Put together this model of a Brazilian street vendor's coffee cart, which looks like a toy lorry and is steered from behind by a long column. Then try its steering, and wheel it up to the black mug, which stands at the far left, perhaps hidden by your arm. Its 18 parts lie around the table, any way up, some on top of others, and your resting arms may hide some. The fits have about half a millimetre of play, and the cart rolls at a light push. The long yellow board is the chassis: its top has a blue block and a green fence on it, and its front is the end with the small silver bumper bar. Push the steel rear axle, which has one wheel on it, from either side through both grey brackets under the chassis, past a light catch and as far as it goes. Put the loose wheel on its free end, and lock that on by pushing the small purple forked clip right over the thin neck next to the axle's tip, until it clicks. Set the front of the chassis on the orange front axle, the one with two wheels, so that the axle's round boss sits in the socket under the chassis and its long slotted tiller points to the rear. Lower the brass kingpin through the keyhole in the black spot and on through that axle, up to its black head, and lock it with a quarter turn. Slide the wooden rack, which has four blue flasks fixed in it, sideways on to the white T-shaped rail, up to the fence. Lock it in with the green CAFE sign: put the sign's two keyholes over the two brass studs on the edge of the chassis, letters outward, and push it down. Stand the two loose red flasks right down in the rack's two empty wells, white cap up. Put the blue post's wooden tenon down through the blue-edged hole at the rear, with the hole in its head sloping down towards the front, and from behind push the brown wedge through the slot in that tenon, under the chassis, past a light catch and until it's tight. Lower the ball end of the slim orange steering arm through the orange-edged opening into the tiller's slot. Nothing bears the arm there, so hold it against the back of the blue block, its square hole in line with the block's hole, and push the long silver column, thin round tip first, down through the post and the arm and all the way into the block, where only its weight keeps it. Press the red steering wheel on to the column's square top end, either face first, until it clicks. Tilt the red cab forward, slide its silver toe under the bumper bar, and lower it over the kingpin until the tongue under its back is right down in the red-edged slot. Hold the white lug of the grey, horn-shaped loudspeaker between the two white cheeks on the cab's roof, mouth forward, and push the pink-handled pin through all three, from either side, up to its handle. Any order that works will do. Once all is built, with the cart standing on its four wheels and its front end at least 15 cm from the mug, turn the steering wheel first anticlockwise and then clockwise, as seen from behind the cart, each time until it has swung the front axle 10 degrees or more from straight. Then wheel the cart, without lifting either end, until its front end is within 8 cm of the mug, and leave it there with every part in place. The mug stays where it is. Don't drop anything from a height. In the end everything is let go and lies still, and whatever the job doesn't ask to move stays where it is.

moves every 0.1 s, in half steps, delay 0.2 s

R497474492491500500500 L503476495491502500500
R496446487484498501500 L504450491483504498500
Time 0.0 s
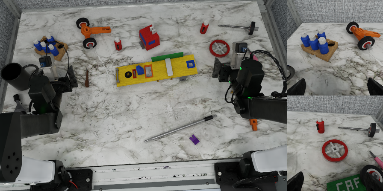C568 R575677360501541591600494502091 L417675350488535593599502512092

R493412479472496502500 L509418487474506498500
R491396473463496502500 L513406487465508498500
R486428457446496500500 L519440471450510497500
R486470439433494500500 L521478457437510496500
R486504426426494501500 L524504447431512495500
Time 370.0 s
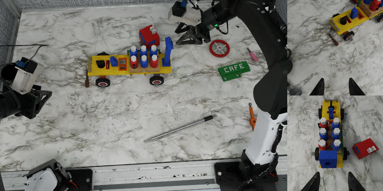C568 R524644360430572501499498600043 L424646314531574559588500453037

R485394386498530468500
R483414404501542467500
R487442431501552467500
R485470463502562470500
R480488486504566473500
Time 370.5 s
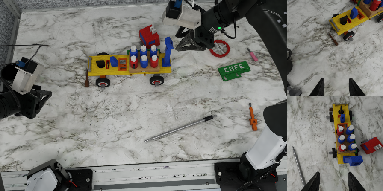C568 R519627340442581507510499599043 L424646314531574559588500453037

R467496508512568481500
R459496524517570488500
R446498536521570497490
R436498544525568504490
R449500544523556507494
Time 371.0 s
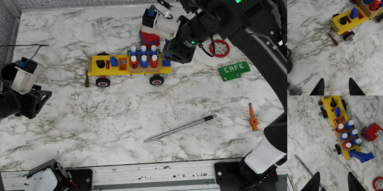C568 R509629336460588524540493592039 L424646314531574559588500453037

R445508548521552511500
R437518549521550512500
R429520548521548512500
R418526540521544515500
R419526538522544520500
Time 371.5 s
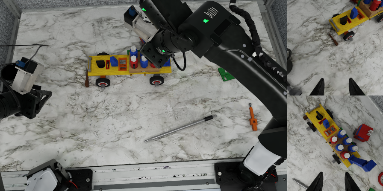C568 R496633339466585541562487578034 L424646314531574559588500453037

R420524536522544522500
R443510534520536519500
R442514531519534521500
R439518528519534521500
R426530523521534521500
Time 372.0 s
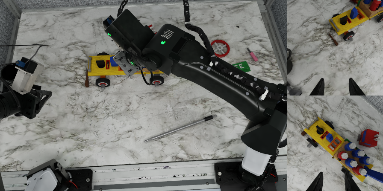C568 R483641340469580551575487565034 L424646314531574559588500453037

R439524519518528518500
R442528518517528520500
R444526519518530522500
R433532518521532526500
R446526514517526520500
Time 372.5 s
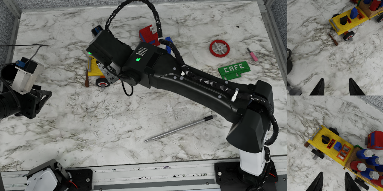C568 R471649340470575559583490555034 L424646314531574559588500453037

R448534510517524520500
R450532511516526521500
R443540507519528525500
R454532506516524521500
R456536503516522521500
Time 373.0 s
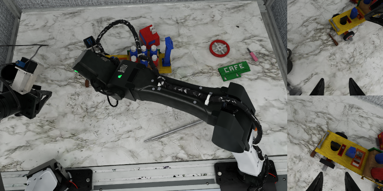C568 R461658339470570565588494547034 L424646314531574559588500453037

R457536505515524523500
R451546505516526526500
R462536504514522521500
R464540500514520521500
R465534503515520523500
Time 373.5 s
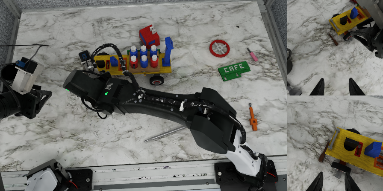C568 R452672336470565570592500539034 L424646314531574559588500453037

R465538503515522523500
R472538502513518518500
R479534505513518515500
R482518509513516518500
R484510514513516518500
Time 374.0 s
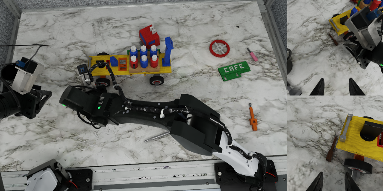C568 R446682334470562573594505534034 L424646314531574559588500453037

R487510513513514515500
R488510510512512513500
R489510508510512512500
R490506506511512510500
R490506506511512510500
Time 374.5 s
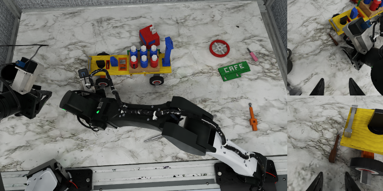C568 R444687334469559575594509531034 L424646314531574559588500453037

R489504508511512510500
R491496509510510512500
R490488511510510512500
R492480512510510512500
R493480510511510510500
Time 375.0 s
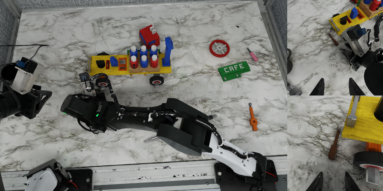C568 R444691334470559575595509530034 L424646314531574559588500453037

R493482510511508510500
R495482511512508508500
R494484508508508506500
R497490505504506504500
R498494504
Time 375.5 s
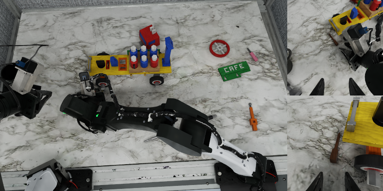C568 R443689335470555578595512528034 L424646314531574559588500453037

hold
hold
hold
hold
R494510513503498499500
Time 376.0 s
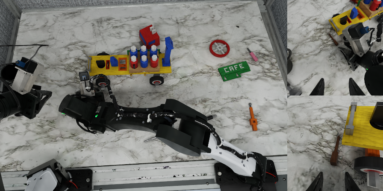C568 R443688335471554579596513527034 L424646314531574559588500453037

R488518523
R488518523
R492522525
R496516527
R494512530503498499500
R496512527
R496512518
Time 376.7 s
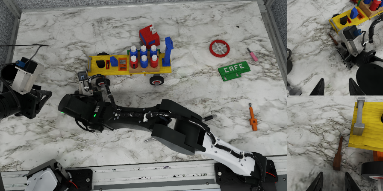C568 R440692339471552580596513527034 L424646314531574559588500453037

R495512515
R494510517
R492510521
R495512520
R496512516
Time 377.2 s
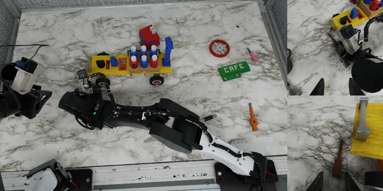C568 R439693341471551581596512527034 L424646314531574559588500453037

R500510509
R499508506
R498506504
R498508504
R498506504
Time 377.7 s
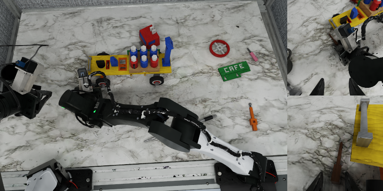C568 R439694342471551581596512527034 L424646314531574559588500453037

R498506504
R499504502
hold
hold
hold
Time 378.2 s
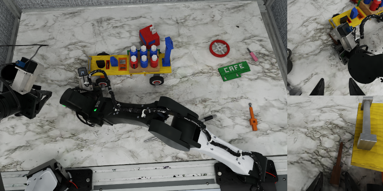C568 R439694343470552580595512528034 L424646314531574559588500453037

R500500500500502500466
R501500498500502500466
R501500498500502500486
R503500499501502498489
R503500499501502498489
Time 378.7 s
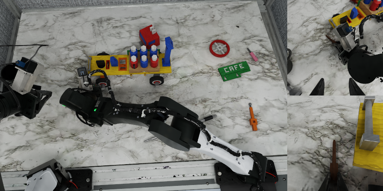C568 R439694343470552580595512528011 L424646314531574559588500453037

R503500499501502498489
hold
R504500502
R505500503
R504500502
hold
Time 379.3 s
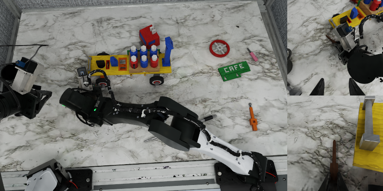C568 R439694343470552580595511528011 L424646314531574559588500453037

hold
hold
hold
hold
R503478481 L506496514499512502500
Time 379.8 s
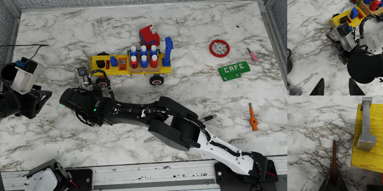C568 R439694343471552580596511527011 L424646314531574559588500453037

R507456463 L512492530499522502500
R514442440 L519486547499534502500
R518424419 L527480558503542504500
R514420427 L526482546504538504500
R523412436503500508490 L530482546507540504500
R540416442503502508490 L535488551505544503500
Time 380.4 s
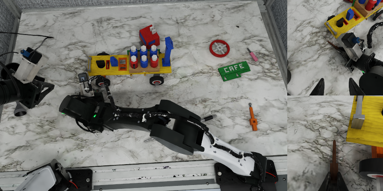C568 R442692334472554580596508528011 L426646323540576551580498440037

R546430456502502505490 L532490547504540500500
R553432457503502508490 L538498550504542500500
R559434458503502508490 L544502551504544500500
R555442465503502508490 L541500547505540498500
R553430470503500513490 L547510550504542497500
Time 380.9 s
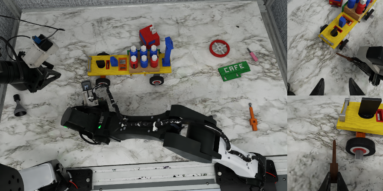C568 R451686324474555580596506527011 L431646333550576541563500423037

R556422472503500513490 L551516550504544497500
R552428477503500513490 L547512544504538497500
R546414485502500510490 L551518541504538496500
R545406491501498507490 L549520536504536496500
R555402494499496502490 L555524543505538494500
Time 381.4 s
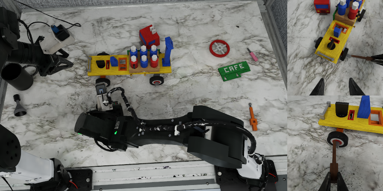C568 R461679320474554580596507527011 L438650343559576529545500411037

R546422494 L546520529503530495500
R555434498496494494490 L548526524501530494500
R568450503495490484490 L553528524501530494500
R585452504491488478490 L564538534502536492500
R566454502491488482490 L555534523501530494500
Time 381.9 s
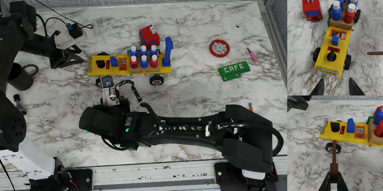C568 R468665320472553580596509527011 L446655350564574519528501404037

R565458499489484481490 L556538517499526493500
R572472498486480475490 L559540516501524494500
R585478500483476471490 L570548521502528492500
R568480498487480478490 L557540515501522494500
R570486495483476476490 L534522508501514494500
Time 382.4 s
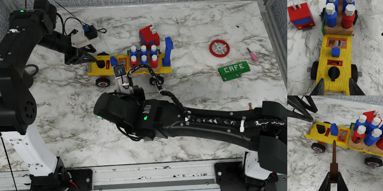C568 R483657324477561576595498531011 L457664355568573507510500401037

R575496493478470471490 L515500505503506495500
R571502488478470471490 L507494504503504495500
R580500491477468471490 L507496504
R581504485472462471490 L505496503
R589512479467454468490 L505498503
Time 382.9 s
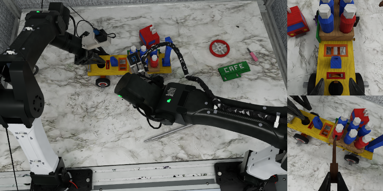C568 R496654327480570568591487540011 L461668356570572503505500400037

R590516476464450469490 L504502500
R583520468461446474490 L504506497
R574522459460442478490 L502506496
R567522455461440485490 L502502496
R562520452460438491490
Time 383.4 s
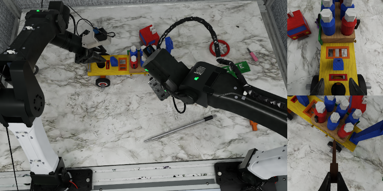C568 R513657329482585550577481560011 L462667357571570504504502400037

R552516450460436500490
R546512449461434507490
R534504450465434516490
R525498450468434524490
R515490456471434535490
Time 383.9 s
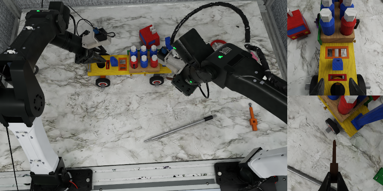C568 R527661328477594524557493582011 L462667356571571503504501400037

R507486463475436541490
R501484476480440548490
R492480485487442554490
R487476498495448560490
R487470509501452565490
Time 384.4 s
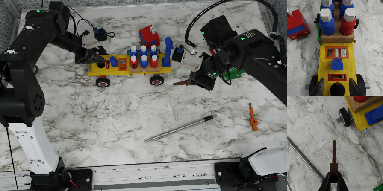C568 R534662329458591503532512594011 L462667356571571503504501400037

R487472522508458569490
R488472534512462571490
R489480544519468570490
R488486555522474567490
R487482540521480557490
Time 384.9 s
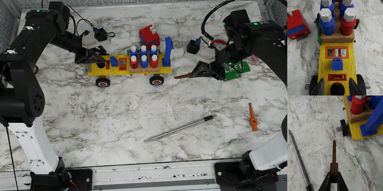C568 R538664339434575495510515598011 L462667356571571503504501400037

R485490544522484551490
R484498546522486549490
R488512555521490548490
R490504538516492539490
R487508531514494534490
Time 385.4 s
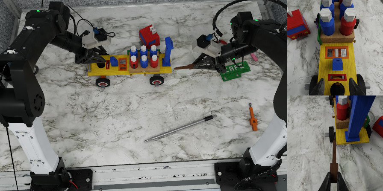C568 R540672350420560496500507600011 L462667356571571503504501400037

R480504526512494530490
R479508528510496529490
R483510521507496526490
R485504513504498524490
R484494510505498522490
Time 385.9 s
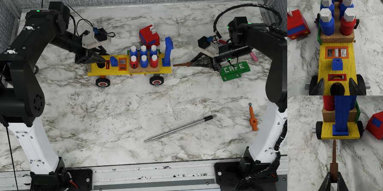C568 R540681356416554497497502600011 L462667356571571503504501400037

R485490508503498521490
R484488505501498521490
R483488503501498521490
R484488501499498520490
R483488498499498520490
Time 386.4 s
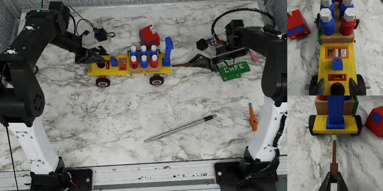C568 R539685359415552497497500600011 L462667356571571503504501400037

R483488498499498520490
R483482494499498520490
R484476492497498519490
R484474492497498519490
R485472490497498519490
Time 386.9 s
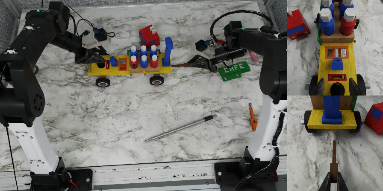C568 R539688360415552498497499600011 L462667356571571503504501400037

R485472490497498519490
R485474490497498519490
R487476491496498516490
R489480490496500513490
R493484492496500509490
R496490496497500505490
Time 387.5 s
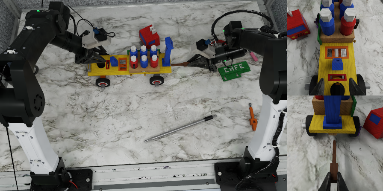C568 R538686360412547497496499600011 L462667356571571503504501400037

R498494495
hold
hold
hold
hold
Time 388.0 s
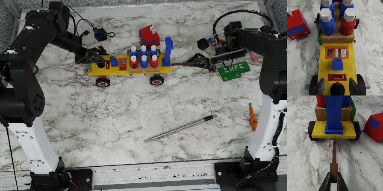C568 R537684359411545497496500600011 L462667356571571503504501400037

L512512499
L521524499
L521526499
L525526499
L521522504
L519524503
L517522502
L512518504
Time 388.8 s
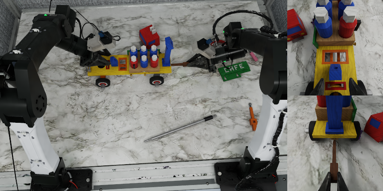C568 R537685359411545496496500600011 L466671356571570502503500400037

L512518504
L512518504
L513524500
L513524500
L509522500
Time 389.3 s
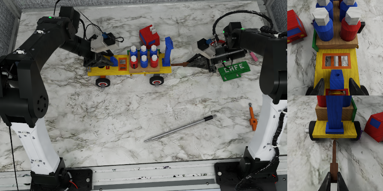C568 R537685359411545497496500600011 L468673356571570503503501400037

L504516500
L502514501
L501514498
L501512498
L501512498
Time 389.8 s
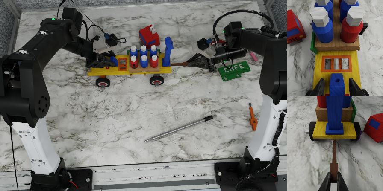C568 R537684359411545497496500600011 L469674356571570503504501400037

L501510498
L500508500
L500506500
hold
hold
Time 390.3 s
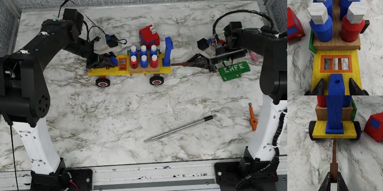C568 R537684359411545497496500600011 L469675356571571503504500400037

hold
hold
L501500498498500499463
L501500498498500499463
L501498498498500499483
L500498500498500499483
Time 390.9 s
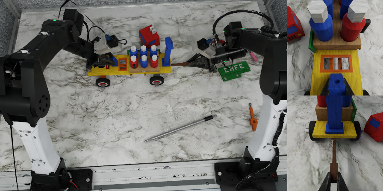C568 R537684359411545497496500600011 L469675356571571503504500400018

L500498500498500499483
hold
hold
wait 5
R500500500500500504490
R500500500498500508490
